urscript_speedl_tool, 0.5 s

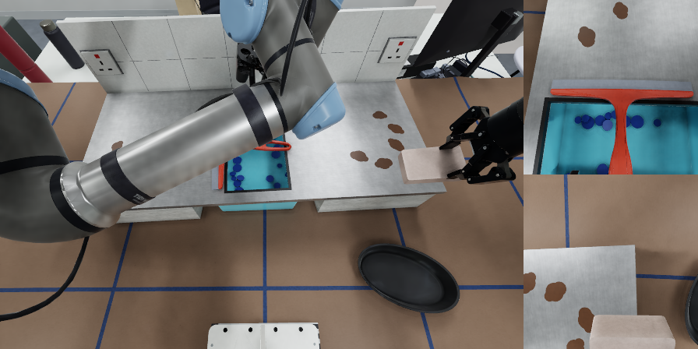R 379 425 264, -12 98 15, 1 15 -99, 58. L -6 461 401, -31 95 -4, -6 2 100, 80. Camera 700, -1 87 49, 100 1 0

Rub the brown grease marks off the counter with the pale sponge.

speedl(in_tool([0.001, -0.092, 0.090, -0.10, -0.04, -0.07]), a=5) # right
rq_move(200) # right
speedl(in_tool([0.000, 0.000, 0.000, 0.00, 0.00, 0.00]), a=5) # left
rq_move(21) # left
